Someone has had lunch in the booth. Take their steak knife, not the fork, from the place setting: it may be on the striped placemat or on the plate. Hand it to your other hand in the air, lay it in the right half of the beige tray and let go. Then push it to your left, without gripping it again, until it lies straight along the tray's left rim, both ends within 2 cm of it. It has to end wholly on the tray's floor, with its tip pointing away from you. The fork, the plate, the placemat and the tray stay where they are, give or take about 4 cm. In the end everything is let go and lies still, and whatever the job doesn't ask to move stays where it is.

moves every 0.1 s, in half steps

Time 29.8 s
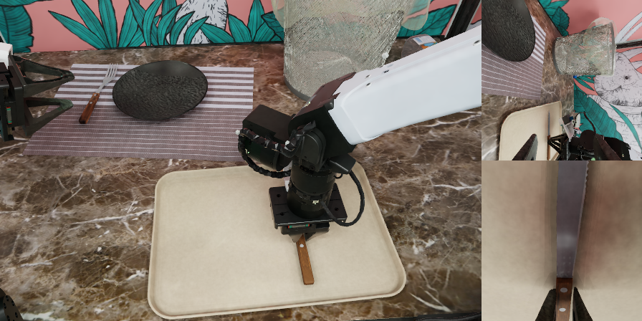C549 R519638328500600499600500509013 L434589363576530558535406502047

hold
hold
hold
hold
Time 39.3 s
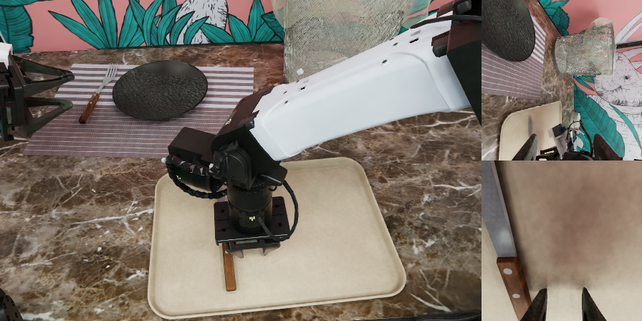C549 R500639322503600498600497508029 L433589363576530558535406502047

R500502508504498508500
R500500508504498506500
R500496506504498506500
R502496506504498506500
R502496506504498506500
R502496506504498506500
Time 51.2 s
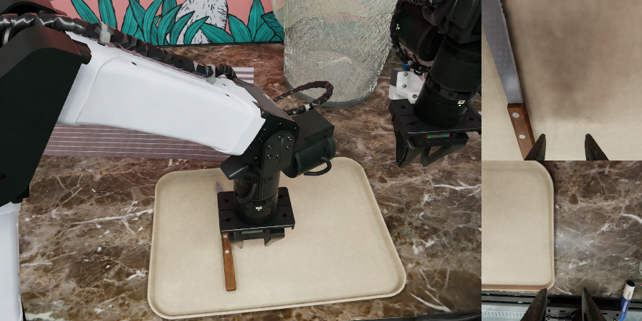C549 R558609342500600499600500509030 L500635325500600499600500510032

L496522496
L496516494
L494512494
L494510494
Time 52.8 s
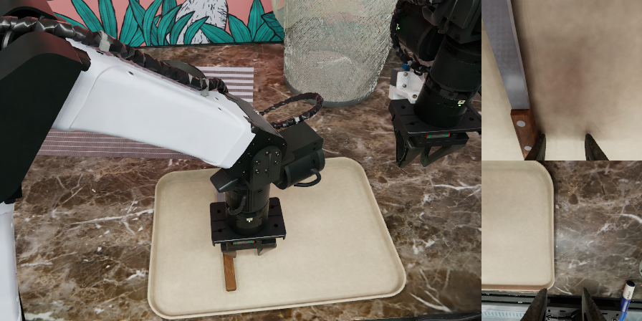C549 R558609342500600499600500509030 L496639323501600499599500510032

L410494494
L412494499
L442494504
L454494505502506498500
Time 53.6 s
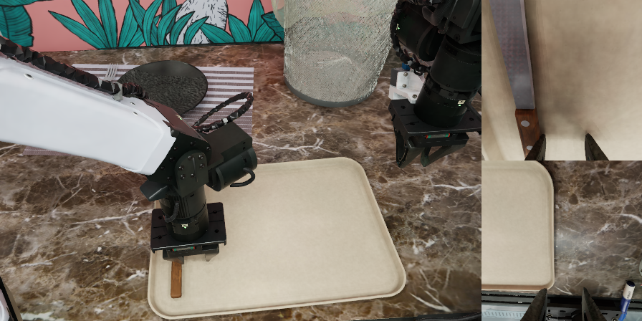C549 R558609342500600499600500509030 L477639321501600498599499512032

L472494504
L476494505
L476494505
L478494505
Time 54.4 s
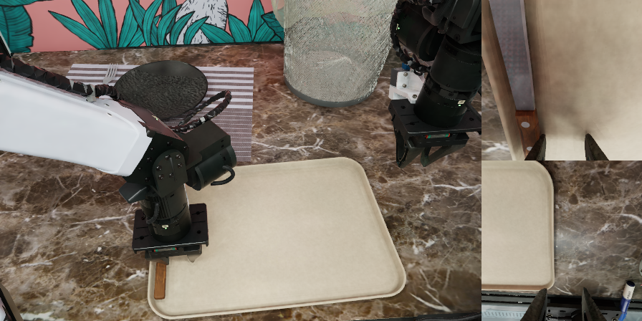C549 R558609342500600499600500509030 L472639320501600498599499511032

L496494506
L496494506
L494494506
L496494506
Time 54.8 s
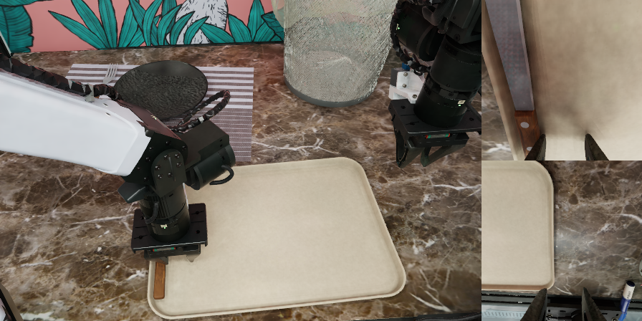C549 R558609342500600499600500509030 L471638321502600498599499510032

L498494504
L498496502
hold
hold
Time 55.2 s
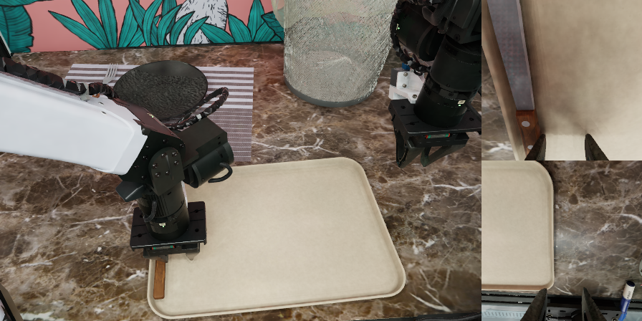C549 R558609342500600499600500509030 L471638321502600499600498509032

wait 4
L512482503
L526464508
L537430514
L547406523
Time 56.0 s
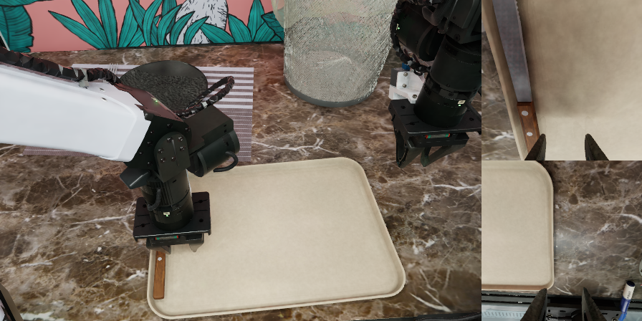C549 R558609342500600499600500509030 L474632323502600499600498509032

L541392521
L529390516
L512426503496498506500
L502462492496498506500
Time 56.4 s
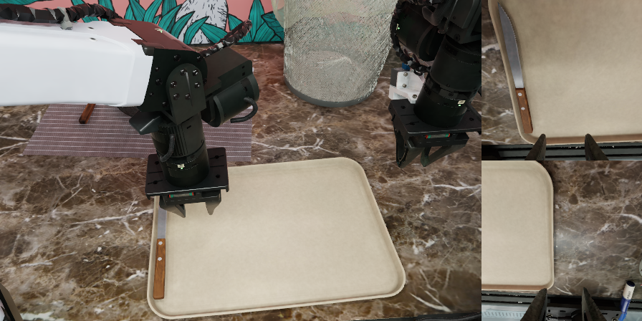C549 R558609342500600499600500509030 L480617328504600501600496509032

L495492486494498508500
L501498488496498504500
L506498494
L510498499
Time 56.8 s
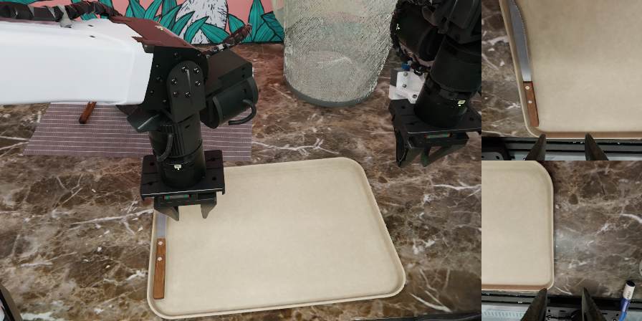C549 R558609342500600499600500509030 L478616326501600499600499509032

L510498501
L510498503
L508498502
L506500502
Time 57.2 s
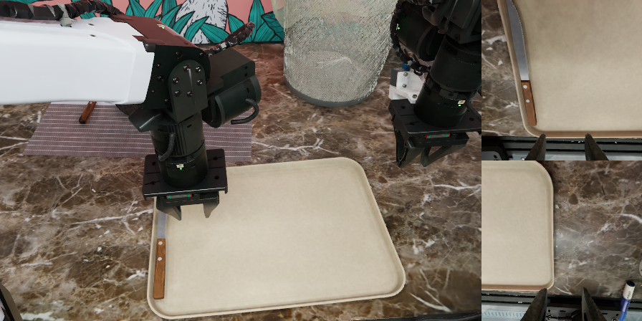C549 R558609342500600499600500509030 L479616326501600499600499510032

hold
hold
hold
hold
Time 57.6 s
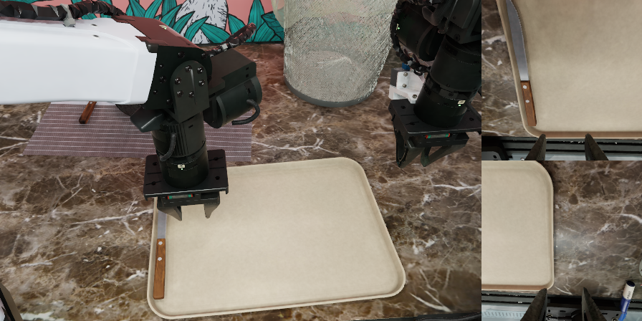C549 R558609342500600499600500509030 L479616326501600499600499510032

hold
hold
hold
hold
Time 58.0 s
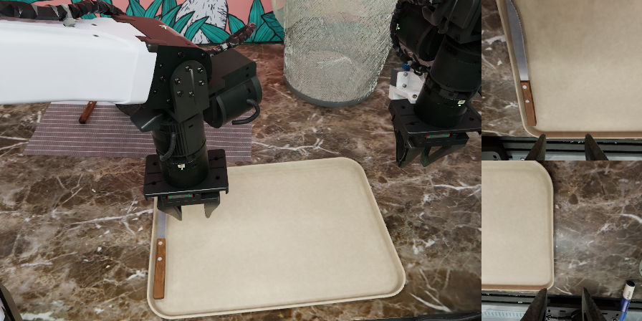C549 R558609342500600499600500509030 L479616326501600499599499510032

hold
hold
hold
hold
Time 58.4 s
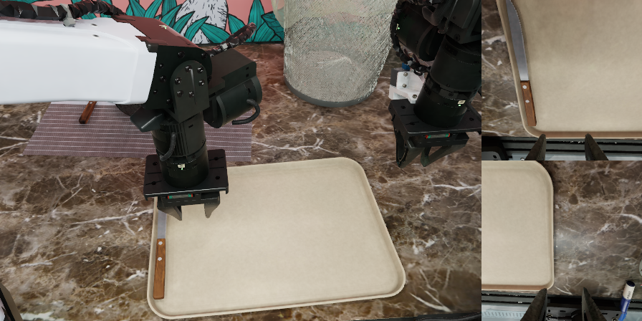C549 R558609342500600499600500509030 L479616326501600499599499510032

hold
hold
hold
hold
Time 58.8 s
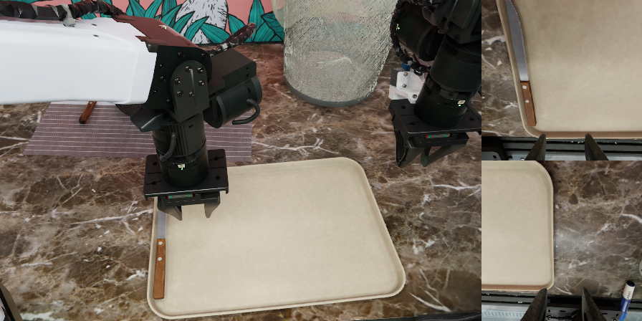C549 R558609342500600499600500509030 L479616326501600499599499510032

done
